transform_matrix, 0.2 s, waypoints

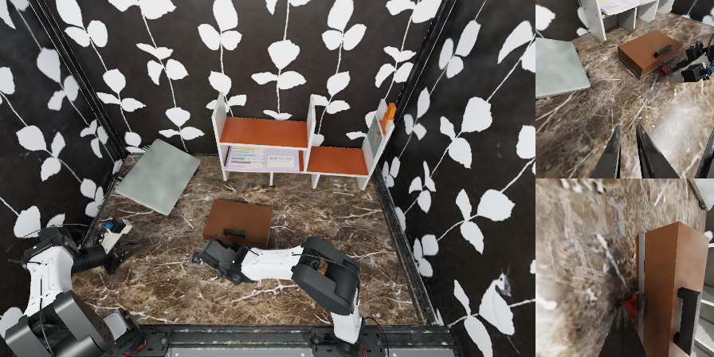R 243 58 35, 56 23 -79, 83 -14 55, 0. L 223 317 148, 57 -58 -58, -70 -71 2, 21. Camera -131 -64 882, 65 -1 -76, 0 -100 2
right matrix: -0.013 0.825 0.565 0.243 0.963 -0.141 0.228 0.058 0.268 0.547 -0.793 0.035; gripper: 0.000
left matrix: 0.424 -0.701 0.574 0.223 -0.396 -0.713 -0.578 0.317 0.814 0.018 -0.580 0.148; gripper: 0.021

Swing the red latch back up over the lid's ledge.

right matrix: 0.008 0.833 0.554 0.240 0.975 -0.130 0.182 0.048 0.223 0.538 -0.813 0.015
left matrix: 0.423 -0.701 0.574 0.223 -0.396 -0.713 -0.579 0.317 0.815 0.018 -0.579 0.148; gripper: 0.020
